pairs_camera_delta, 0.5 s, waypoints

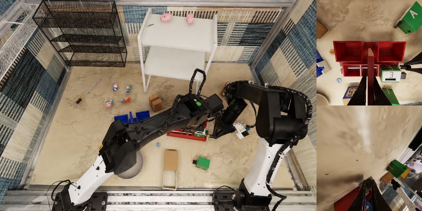R 266 137 749, -39 82 42, -12 41 -90, 14. L 135 86 711, 7 27 96, 99 13 -11, 8. Camera 744, -1 -52 -86

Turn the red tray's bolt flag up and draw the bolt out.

R: position x=+2 y=+4 z=-3 rotation rx=-10.5 ry=+0.1 rz=+1.2 grip=-14 | L: position x=-5 y=+4 z=+0 rotation rx=-1.0 ry=-0.9 rz=+1.7 grip=-8
